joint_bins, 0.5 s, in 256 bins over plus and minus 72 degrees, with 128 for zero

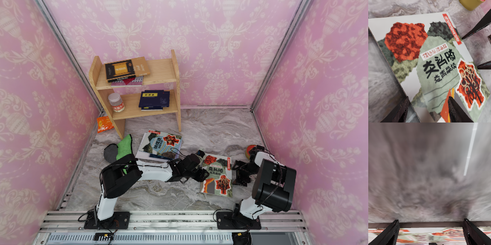R joints -23 89 42 -48 -22 76, 211 -329 14, 6 38 -92, -98 18 1, 78. L joints -62 118 67 6 6 -33, 224 -161 30, 24 -68 -69, -59 -67 45, 53. Camera -123 -57 885, 64 0 -77, 0 -100 0

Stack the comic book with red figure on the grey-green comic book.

128 128 128 128 128 128 218 118 129 130 131 99 108 147
